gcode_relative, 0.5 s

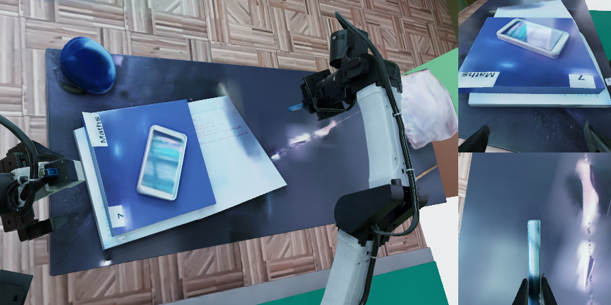R 536 -246 64, 22 -25 -94, -81 -59 -3, 10. L 191 210 57, 44 -77 -47, -87 -50 1, 90. Camera 45 263 726, 38 -41 -83, 16 -85 50

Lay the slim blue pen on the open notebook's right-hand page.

T1 G91 G1 X0.7 Y0.0 Z-0.5 A-0.1 B0.1 C0.0 S0.0
T2 G91 G1 X0.0 Y0.0 Z0.0 A0.0 B0.0 C0.0 S91.4
